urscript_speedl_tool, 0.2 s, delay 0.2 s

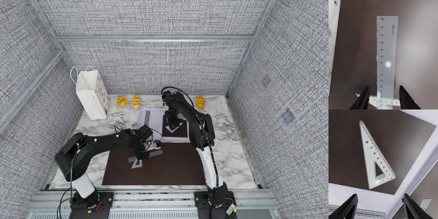R 44 806 538, -5 100 -3, 25 -2 -97, 69. L -111 848 356, 20 98 7, 28 1 -96, 43. Camera 876, 0 77 64, 100 0 0

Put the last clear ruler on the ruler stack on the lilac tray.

speedl(in_tool([0.001, -0.001, 0.010, 0.00, 0.00, 0.00]), a=5) # right
rq_move(65) # right
speedl(in_tool([-0.002, 0.002, -0.003, 0.00, 0.00, 0.00]), a=5) # left
rq_move(135) # left
